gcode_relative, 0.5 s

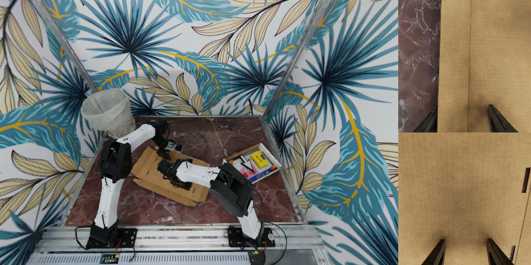R 237 2 17, 19 -8 -98, -35 -94 0, 50. L 404 85 22, -16 -41 -90, -94 34 2, 58. Camera -38 -64 798, 62 -1 -78, -1 -100 1

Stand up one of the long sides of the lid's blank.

T1 G91 G1 X0.0 Y-0.5 Z0.0 A0.0 B0.0 C0.0 S50.2
T2 G91 G1 X-0.1 Y-0.5 Z2.8 A0.3 B1.2 C0.0 S31.2
